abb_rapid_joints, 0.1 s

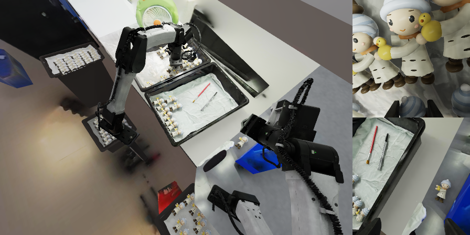R joints 19 57 62 -59 -7 20, 237 -207 226, 51 30 -81, 10 -95 -29, 70. L joints -7 132 112 -62 -9 44, 481 279 57, 16 14 -98, -75 -62 -21, 30. Camera -84 -90 721, 38 24 -90, 54 -84 0
T_ROB_R: MoveAbsJ [19.4,57.4,61.7,-58.8,-6.5,20.2], vmax, fine, tool0;
T_ROB_R: g_MoveTo 70.0;
T_ROB_L: MoveAbsJ [-7.0,131.7,112.4,-62.5,-9.1,44.1], vmax, fine, tool0;
T_ROB_L: g_MoveTo 30.3;

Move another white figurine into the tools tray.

T_ROB_R: g_MoveTo 70.2;
T_ROB_L: g_MoveTo 18.3;
